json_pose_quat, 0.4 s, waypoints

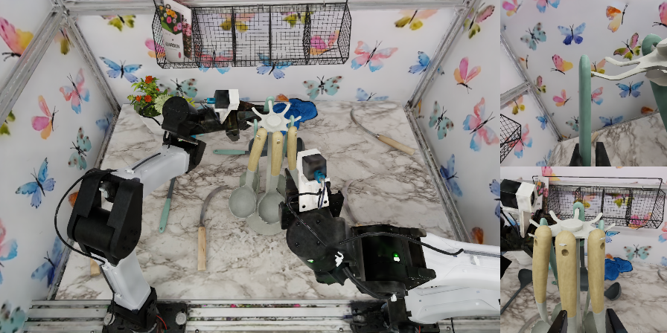R 187 -45 381, 97 19 -15, 19 -98 1, 29. L 367 3 362, 2 -98 19, -91 -9 -40, 7. Camera -106 31 835, 56 1 -83, 0 -100 -2
{"right": {"position": [0.187, -0.045, 0.381], "rotation": [0.058, -0.754, -0.079, -0.650], "gripper": 0.029}, "left": {"position": [0.367, 0.003, 0.362], "rotation": [0.415, 0.352, -0.530, 0.650], "gripper": 0.007}}

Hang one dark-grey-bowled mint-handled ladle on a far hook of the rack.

{"right": {"gripper": 0.031}, "left": {"position": [0.366, 0.004, 0.364], "rotation": [0.368, 0.314, -0.552, 0.679], "gripper": 0.000}}
